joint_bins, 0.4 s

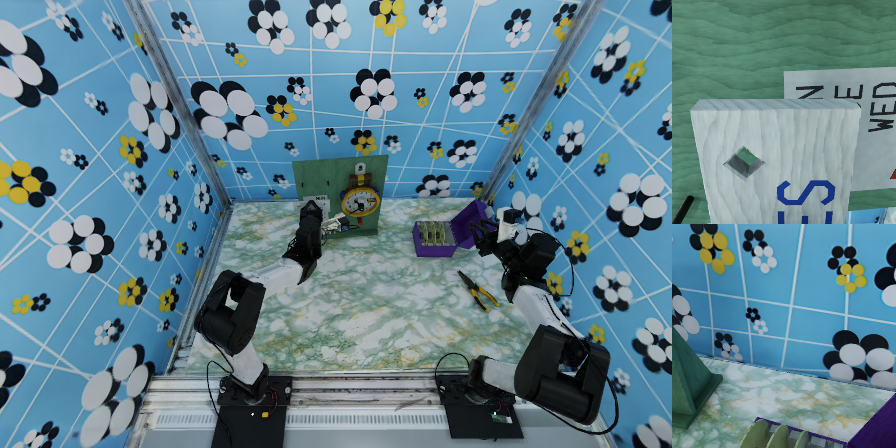R joints -24 72 39 26 -44 -2, 387 -348 261, 94 34 -9, 34 -94 -6, 35. L joints -27 97 56 36 -31 88, 479 154 238, 99 6 -10, -10 1 -100, 45. Camera -129 66 893, 64 1 -77, 0 -100 -2

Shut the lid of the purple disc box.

105 140 161 68 130 132 82 128 129 127 131 129 129 0
